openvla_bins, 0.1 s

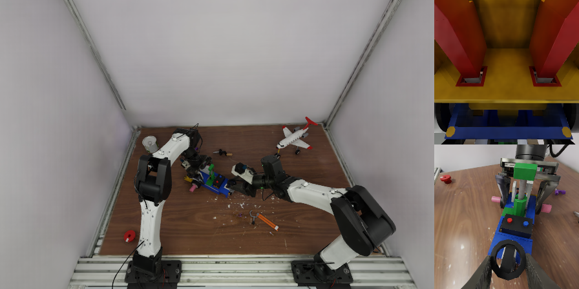R 73 164 846, -83 16 53, 26 -74 62, 41. L -49 148 933, 47 75 48, 51 -67 54, 72. Camera 879, -4 -64 -77

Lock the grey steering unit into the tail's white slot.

127 127 129 128 128 128 0 128 128 128 128 128 128 171
